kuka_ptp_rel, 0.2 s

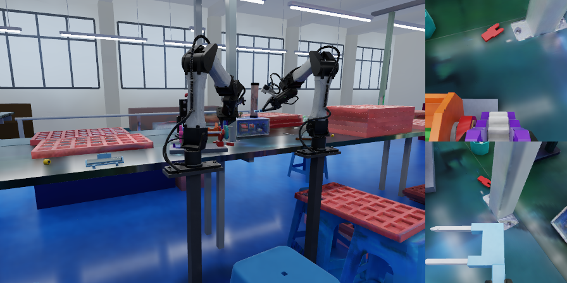R joints -12 84 61 -37 -50 -61, 353 -255 191, 48 68 -55, 85 -51 12, 8. L joints -54 93 61 -20 -26 -29, 306 19 134, 69 -19 -70, -27 -96 -1, 35. Camera -882 649 288, 89 -42 -18, -43 -90 0

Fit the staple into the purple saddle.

R: PTP_REL {A1 4.18, A2 1.38, A3 -0.16, A4 0.42, A5 0.03, A6 1.23}
R: GRIP(0.0)
L: GRIP(0.0)
